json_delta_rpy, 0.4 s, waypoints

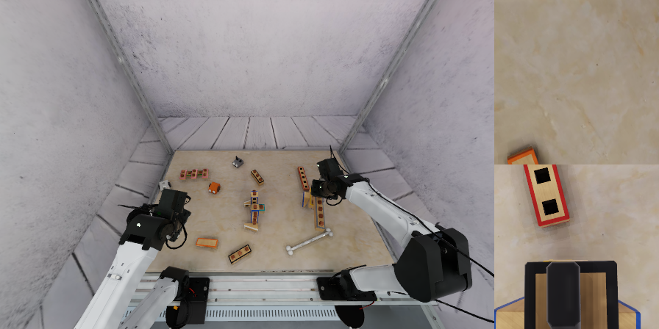R 347 -265 144, 44 -11 -89, -24 -97 0, 31. L 195 318 191, 45 22 -86, 84 -42 34, 51. Camera -43 62 784, 65 0 -76, 0 -100 0

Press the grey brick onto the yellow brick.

{"right": {"position": {"x": -1.7, "y": 6.5, "z": 1.8}, "rotation": {"roll": -0.4, "pitch": -2.9, "yaw": -1.2}, "grip": 0.00}, "left": {"position": {"x": 0.1, "y": -0.1, "z": 0.1}, "rotation": {"roll": 0.0, "pitch": -0.1, "yaw": 0.0}, "grip": 0.56}}
